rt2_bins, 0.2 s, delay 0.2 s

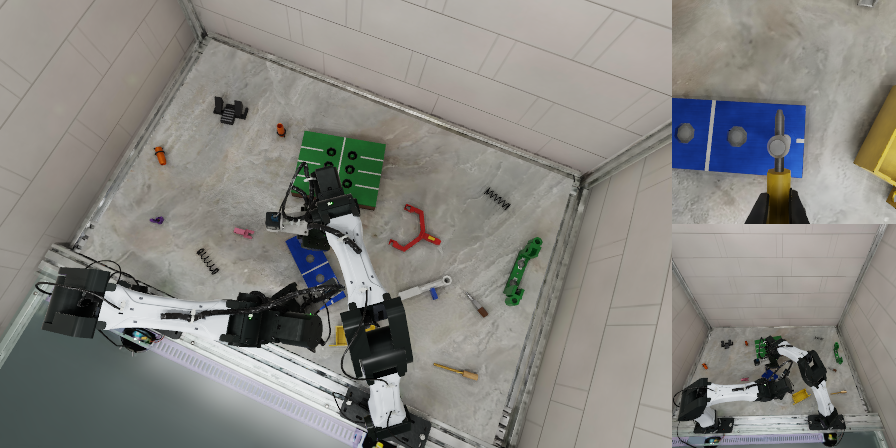R 303 35 81, -18 45 -87, -93 -36 1, 11. L 171 -60 106, 48 -30 -83, -59 -81 -5, 11. Camera 128 -128 1012, 24 10 -97, 40 -92 0

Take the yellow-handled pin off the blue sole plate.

0 128 128 128 128 128 128 255 126 129 130 128 128 128 255
